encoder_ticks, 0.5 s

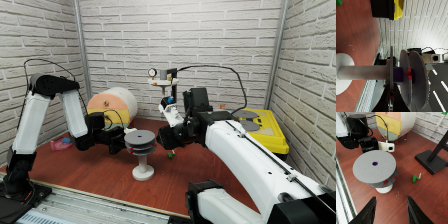R joints 29 23 29 -37 -18 -14, 167 -155 192, 56 67 -49, 78 -63 3, 47. L joints -30 114 30 83 70 -88, 217 -5 118, -18 -98 0, 0 0 100, 4. Camera -350 -300 462, 92 24 -32, 25 -97 0
2374,2315,2383,1631,1838,1893,47,1707,3350,2388,2998,2847,1047,4

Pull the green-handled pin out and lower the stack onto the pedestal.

2463,2357,2422,1630,1885,1932,48,1707,3350,2388,2998,2847,1047,0
